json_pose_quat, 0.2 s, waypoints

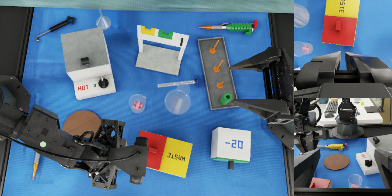R 0 -179 314, -1 100 3, 100 1 -4, 67. L -129 56 135, 6 -40 -92, -99 10 -11, 6. Camera -180 4 819, 27 0 -96, 3 -100 1
{"right": {"position": [0.000, -0.179, 0.314], "rotation": [0.520, -0.502, -0.484, -0.494], "gripper": 0.067}, "left": {"position": [-0.129, 0.056, 0.135], "rotation": [0.111, 0.649, -0.732, 0.172], "gripper": 0.006}}

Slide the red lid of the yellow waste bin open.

{"right": {"rotation": [0.520, -0.501, -0.484, -0.494]}, "left": {"position": [-0.108, 0.011, 0.116], "rotation": [0.105, 0.632, -0.759, 0.117]}}
